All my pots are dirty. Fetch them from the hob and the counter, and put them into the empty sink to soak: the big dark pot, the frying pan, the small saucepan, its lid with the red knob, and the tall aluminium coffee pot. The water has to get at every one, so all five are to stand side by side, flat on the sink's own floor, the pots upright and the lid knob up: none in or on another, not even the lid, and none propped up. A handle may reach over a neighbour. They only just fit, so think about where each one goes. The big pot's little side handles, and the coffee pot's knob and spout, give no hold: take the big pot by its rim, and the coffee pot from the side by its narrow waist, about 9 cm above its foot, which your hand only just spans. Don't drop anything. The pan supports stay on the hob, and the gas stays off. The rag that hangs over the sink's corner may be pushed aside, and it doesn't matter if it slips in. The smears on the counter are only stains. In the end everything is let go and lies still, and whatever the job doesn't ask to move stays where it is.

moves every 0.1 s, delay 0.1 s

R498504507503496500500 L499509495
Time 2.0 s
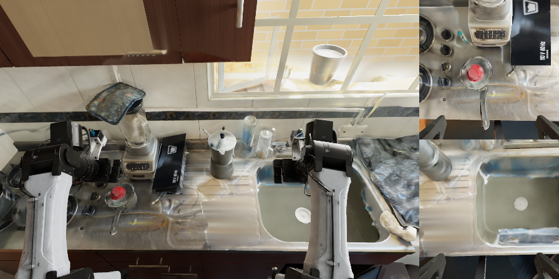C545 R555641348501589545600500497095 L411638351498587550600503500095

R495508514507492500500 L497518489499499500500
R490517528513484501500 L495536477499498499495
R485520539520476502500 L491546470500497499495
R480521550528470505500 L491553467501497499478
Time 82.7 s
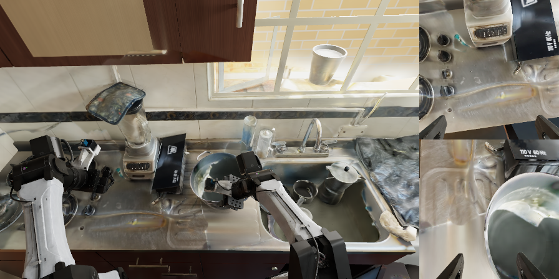C545 R499677351442578522511480597057 L400645349504585553600501490094

R495487504503499503500 L480500503500491499500
R495487503503499503500 L487500504500495500500
R495488502503499503500 L492501504
R496492501 L492501504
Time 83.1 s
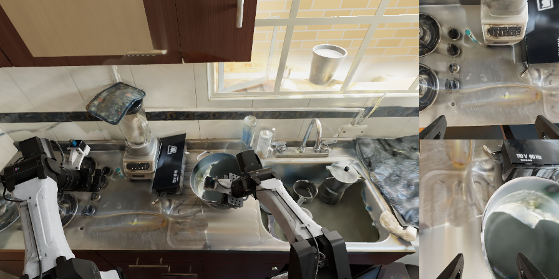C545 R498675352440577523510478597057 L397645349502585553600499496094

R498495500 L492501504
R499496500 L492501504
R500497500 L493501503
R500497500 L495500503
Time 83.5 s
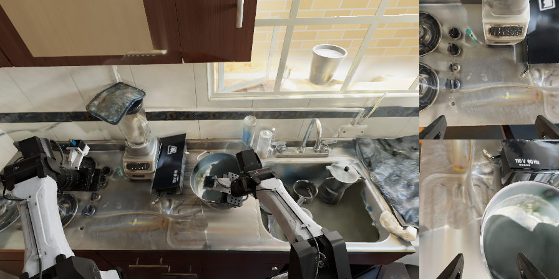C545 R498675352439576523510478597057 L395646349502585552600499498094

R500498500 L497499502
L498498503
L498499502
L499499502
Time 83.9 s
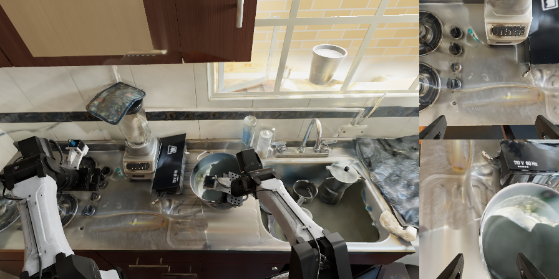C545 R498674352439576524510477597057 L395646350501585553600500498094

hold
hold
hold
hold
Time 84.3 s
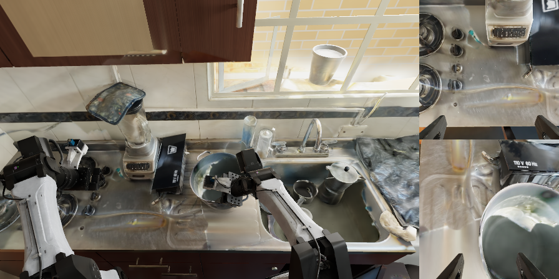C545 R498674352439576524510477597057 L394645350501585553600500498094

R501510499
R501519498499499499500
R497533499
R492544500
R486544503
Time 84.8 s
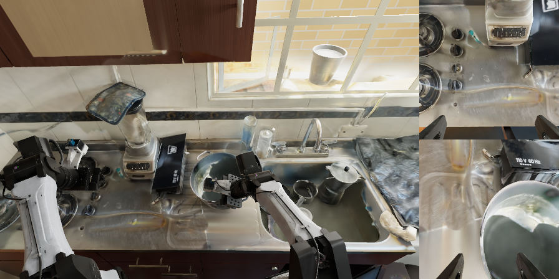C545 R496680351439575524509477597057 L394646350501585553600500498094

R484540508
R486531511
R489526512
R492525509500502498500
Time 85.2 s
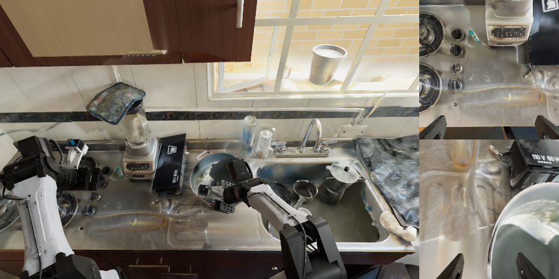C545 R490688353437575522507477597057 L394646350501585553600500498094

R494525507500502498500
R498522505499502497500
R502518503499503497500
R504515502498503497500
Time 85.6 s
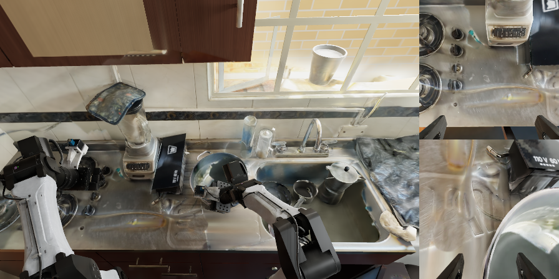C545 R488691354437574523507476597057 L394646350501585553600500498094

R505515500498502497500
R505515499497502496500
R506516498497502496500
R505514498497502496500
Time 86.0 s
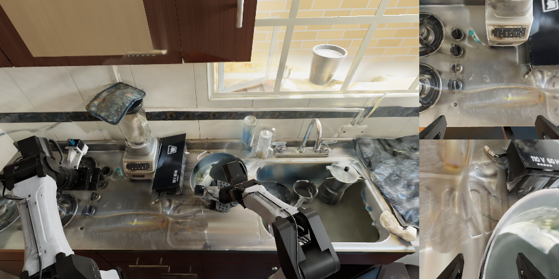C545 R488692355437574524508476597057 L394646350501585553600500498094

R504510498498501498500
R502504500
hold
hold
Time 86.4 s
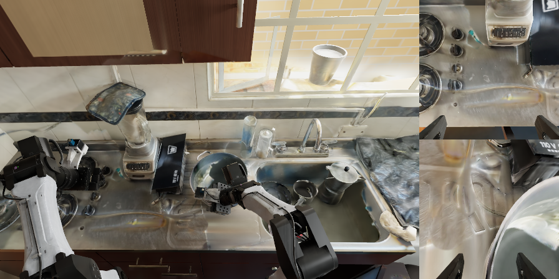C545 R489695354439576523508478597057 L394646350501585553600500498094

hold
R500500500500500500460
R500500500500500500460
R500500500500500500463
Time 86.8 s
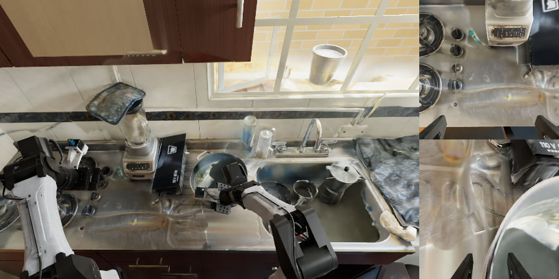C545 R489694354439576523508477597017 L394646350501585553600500498094

R500500500500500500483
R500500501500500500490
R500500501500500500490
R500500501500500500490
R500491500
R500482500
R500468500
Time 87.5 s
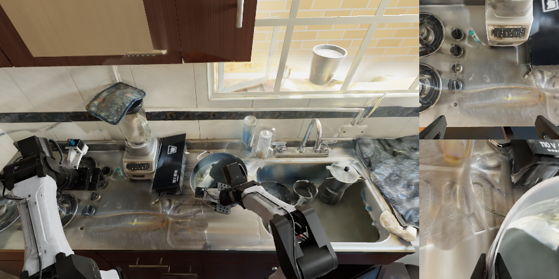C545 R489694354439576522508478597011 L394646350501585553600500498094

R500456501
R499459503
R498463505506499502490
R496467509510499503490
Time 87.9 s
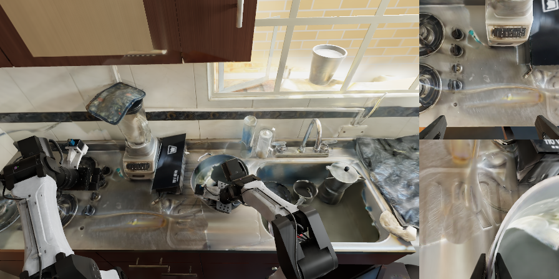C545 R490691352442580516509487599011 L394646350501585553600500498094

R496468510511499504490
R496468511511499504490
R495468512511499504490
R494470513512499504490
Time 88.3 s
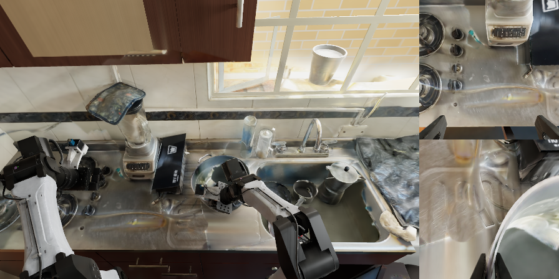C545 R491691350443581514509489599011 L394646350501585553600500498094

R493472516513498504490
R493477516512498504490
R494485514510498503490
R496493510507498502490
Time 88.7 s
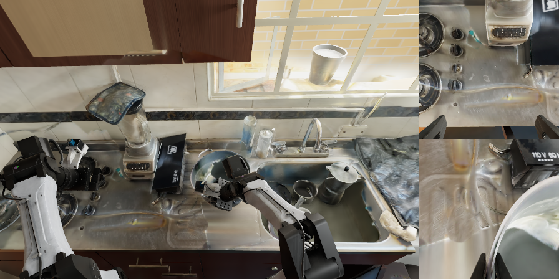C545 R490684353440578520510482598011 L394646350501585553600500498094

R497498506504498501490
R498500503
R499500502
hold
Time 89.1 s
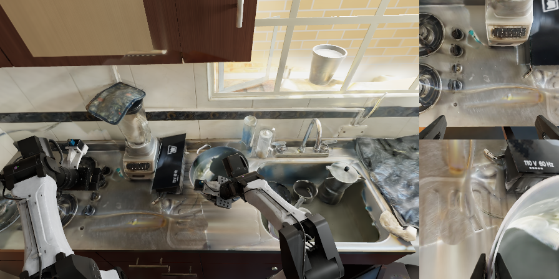C545 R489683354440577522509479597011 L394646350501585553600500498094

hold
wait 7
R502492499500501500490
R504483498500502500490
R514474495500506500490
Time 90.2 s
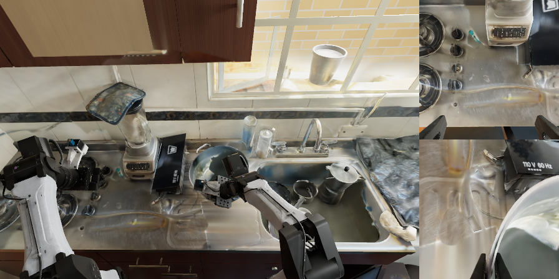C545 R489682354440576523508478597011 L394646350501585553600500498094

R525469491499510500490
R546471483499519500490
R562476477498527500490
R575487472496533499490
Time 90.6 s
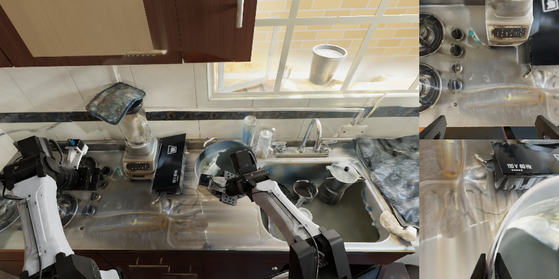C545 R499671354441573535522473594011 L394646350501585553600500498094

R581502467493537499490
R584514469490538499490
R583519471489538499490
R582520479489536500490
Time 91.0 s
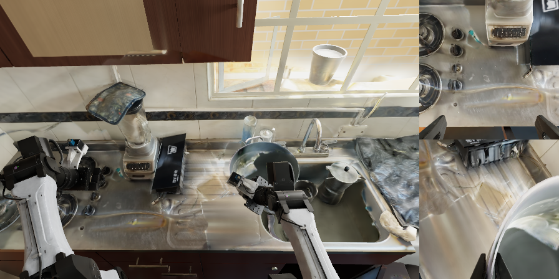C545 R525666347458571556557473578011 L394646350501585553600500498094

R580520486491534500490
R577521496493532501490
R573522502494529501490
R571526511495526502490
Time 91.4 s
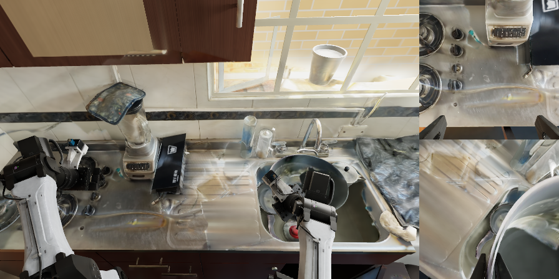C545 R553668345482574565583476550011 L394646350501585553600500498094

R572526519496525501490
R573526526499525500490
R575524530501526498490
R575525534502526497490
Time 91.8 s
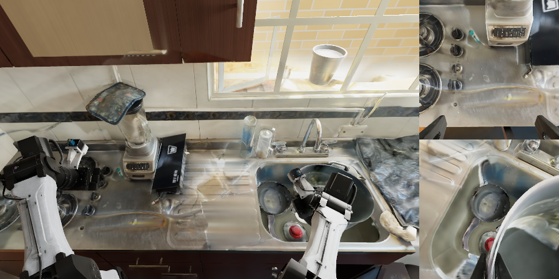C545 R574679351495577564594482530011 L394646350501585553600500498094

R575525537503526496490
R569525536503524495490
R563525533503522495490
R549525523503518495490
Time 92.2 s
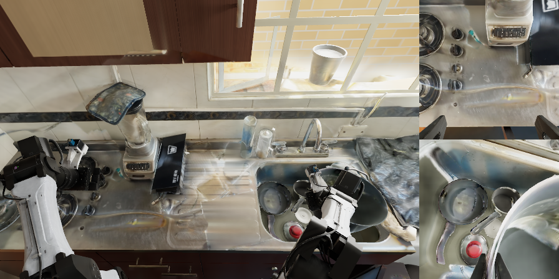C545 R592690361507577563598482511011 L394646350501585553600500498094

R538526515503515495490
R525523507502511495490
R516523501501508496490
R510520496499507497490
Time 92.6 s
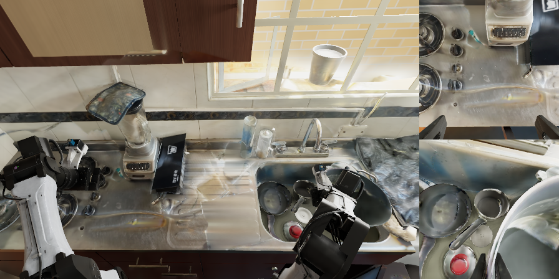C545 R600696367513574566598479503011 L394646350501585553600500498094

R506517493497506499490
R505514492497506499490
R505512492497505499490
R505512491497505499490
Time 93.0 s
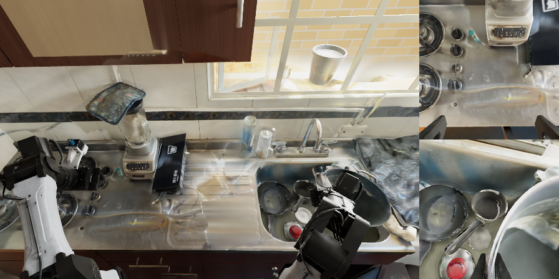C545 R600697367514573567598479502011 L394646350501585553600500498094

R504513491496505499490
R503512491496505500490
R503509493497504500490
R502504496498502500490
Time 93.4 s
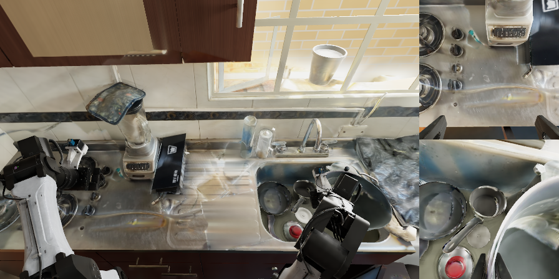C545 R601700365517575564598479499011 L394646350501585553600500498094

R502501499
hold
hold
hold
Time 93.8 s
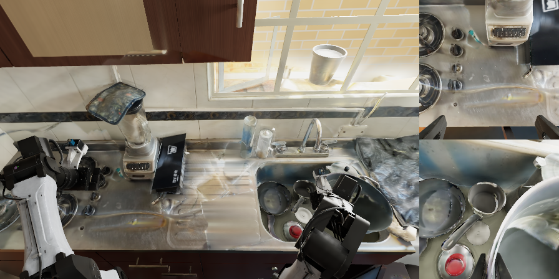C545 R601701365517576563598479498011 L394646350501585553600500498094

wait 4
R500498501
R500498501
R502507501
R504517502
R505531502499500500490
R503541502
R501540500
R499541498
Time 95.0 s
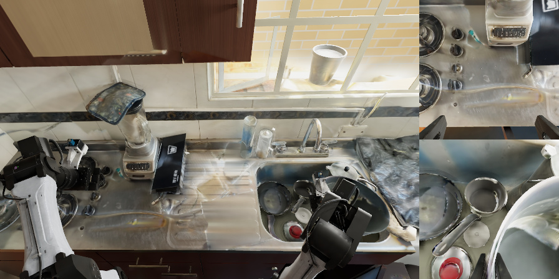C545 R603712366517577562598480499011 L394646350501585553600500498094

R499541499
R501536500
R501536500
R500532500
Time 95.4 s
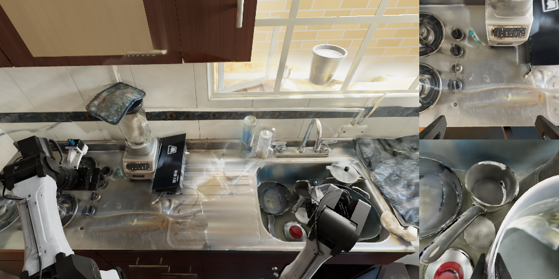C545 R603725366516578561598480499011 L394646350501585553600500498094

R500525500502499498490
R499521499
R498518498
R497515498
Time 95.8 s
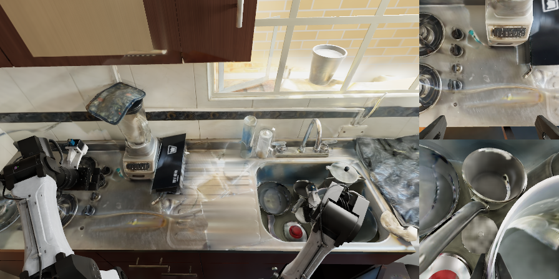C545 R604732366517577562598479499011 L394646350501585553600500498094

R495516496
R495515495
R494515495
R494513494
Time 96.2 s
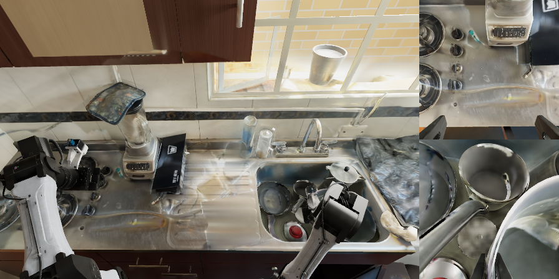C545 R605736367518576563598478498011 L394646350501585553600500498094

R494512494
R494512495
R494513495
R494512494
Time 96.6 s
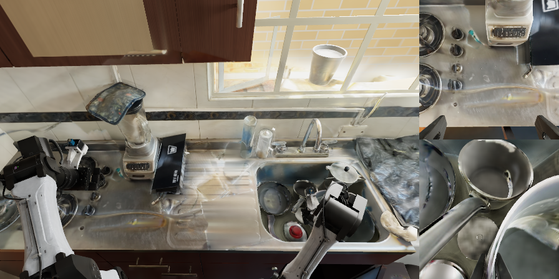C545 R605738367518576563598478498011 L394646350501585553600500498094

R494509494
R494505495
R495503496499499500535
R495504495499499500535
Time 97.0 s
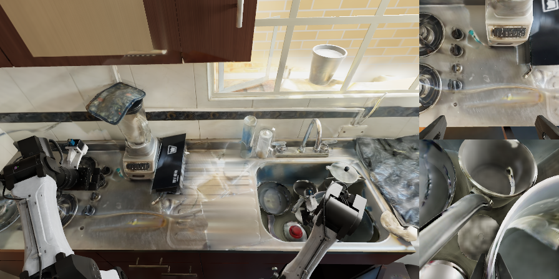C545 R605739367520575563597475499019 L394646350501585553600500498094

R492506493498500503526
R484516486494501509500
R481519483492502511500
R482519483492501511500
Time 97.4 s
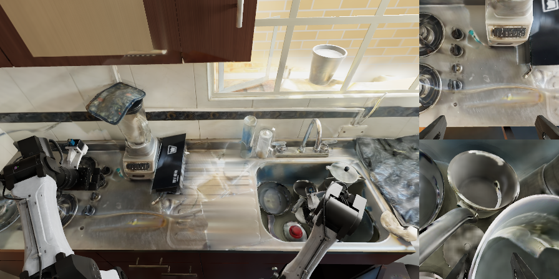C545 R608736369524570567595469499045 L394646350501585553600500498094

R484517485493502510500
R488513489494501509500
R490510492496501507500
R493507495497500505500
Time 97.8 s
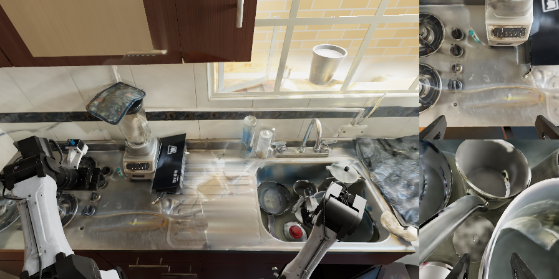C545 R605740366520575563597475498045 L394646350501585553600500498094

R495503498498499503500
R497501500
R500500501
R502498502
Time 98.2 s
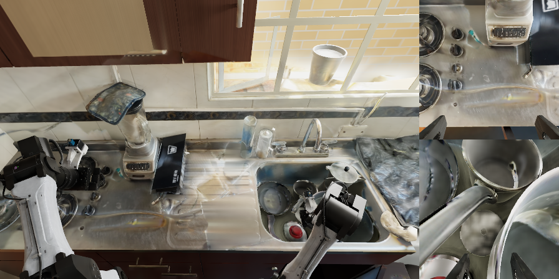C545 R603741365517577561598479499045 L394646350501585553600500498094

R503497503
R502497503
R503497503
R503498503
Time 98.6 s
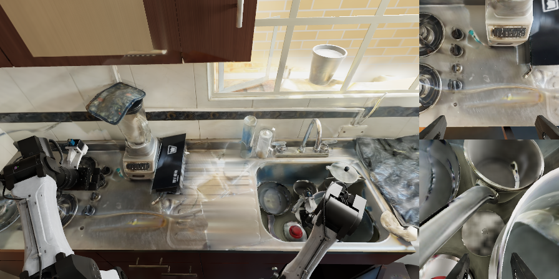C545 R603741365517577561598479499045 L394646350501585553600500498094

R502498502
hold
hold
hold
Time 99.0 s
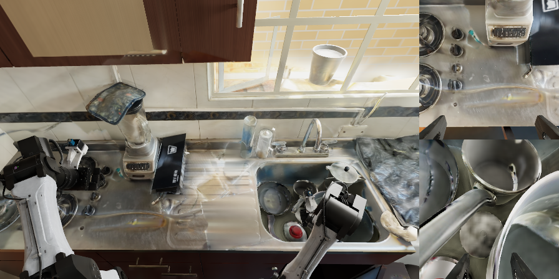C545 R603741365517577562598478499045 L394646350501585553600500498094

R498491499
R496482498
R493473497
R490471494
R485469491498501502500
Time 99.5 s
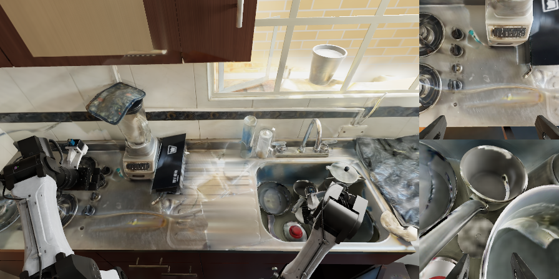C545 R604730367520574565597475499045 L394646350501585553600500498094

R481467488496501503500
R478456486495502505500
R478445484494503506500
R482445480491506510519
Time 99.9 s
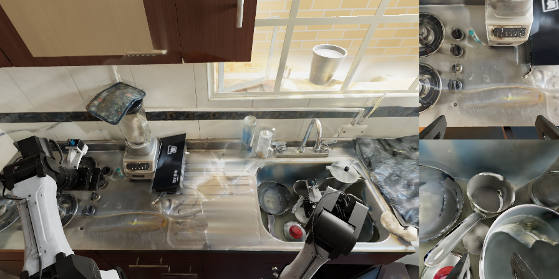C545 R600712366520572567597474499045 L394646350501585553600500498094

R487449479488509513519
R496461477485512518526
R499473472483513522516
R500482469482513523521
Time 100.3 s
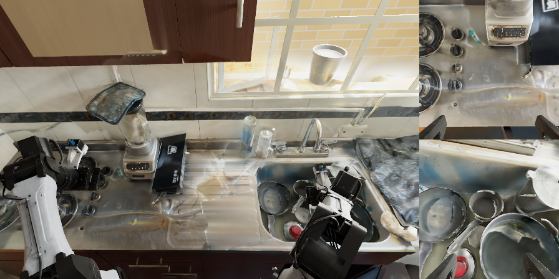C545 R600690365518575563598482494079 L394646350501585553600500498094

R500484468482513523513
R497485472484511519510
R496486476486509516500
R494496478487507514500
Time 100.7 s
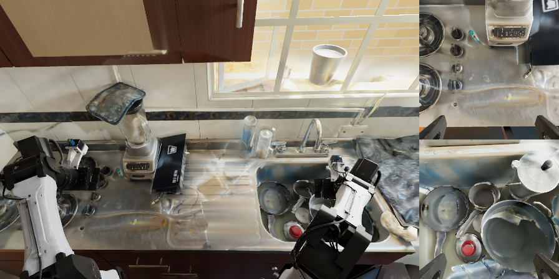C545 R603678359514583555599493485094 L394646350501585553600500498094

R495502481488506512500
R496510486490504509500
R497513490492503507500
R498514492493503506500
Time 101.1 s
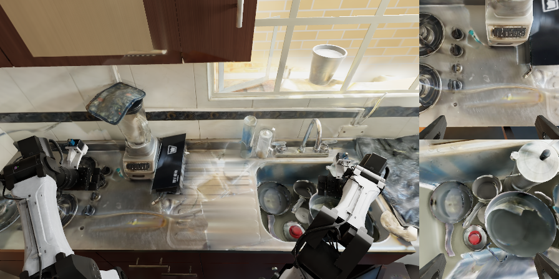C545 R602675356510586550598498483094 L394646350501585553600500498094

R500513495494503504500
R502511496495503504500
R503511497496503503500
R502509497496502502500
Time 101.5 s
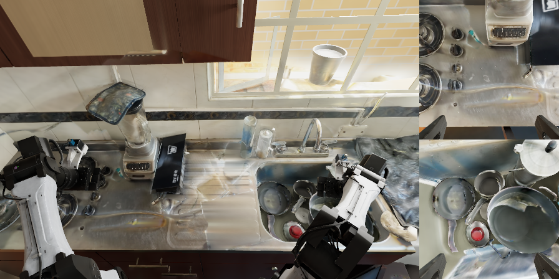C545 R602677355508588547598501482094 L394646350501585553600500498094

R502505497498502501500
R501502498
hold
hold
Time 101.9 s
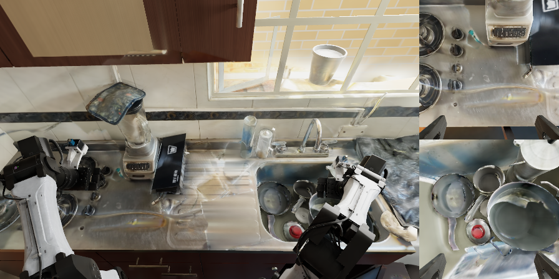C545 R602678355508589545598501480094 L394646350501585553600500498094

hold
hold
hold
hold
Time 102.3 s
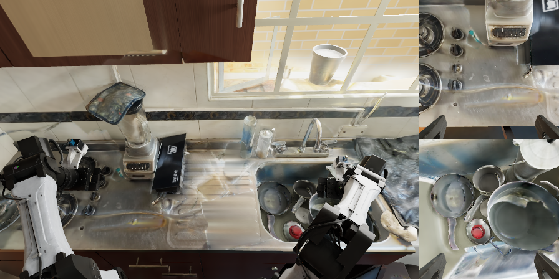C545 R602678355508589545598501480094 L394646350501585553600500498094

hold
hold
hold
hold
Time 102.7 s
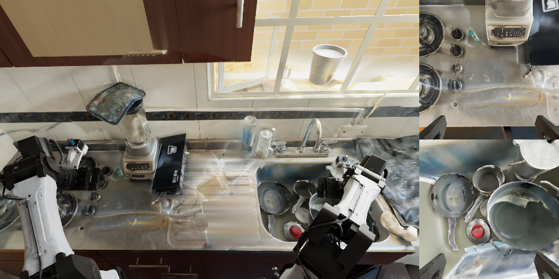C545 R602678355508589545598501480094 L394646350501585553600500498094

hold
hold
hold
hold
